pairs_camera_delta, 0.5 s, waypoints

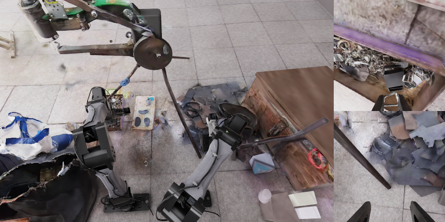R 180 135 791, -10 15 98, 99 -4 11, 56. L -304 40 975, -10 24 97, 26 94 -20, 20. Camera 901, -2 -55 -84

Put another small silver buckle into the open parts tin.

R: position x=+0 y=+0 z=+0 rotation rx=-0.1 ry=+0.1 rz=+0.0 grip=-1 | L: position x=+1 y=-2 z=+11 rotation rx=+1.9 ry=+1.1 rz=+0.1 grip=+11
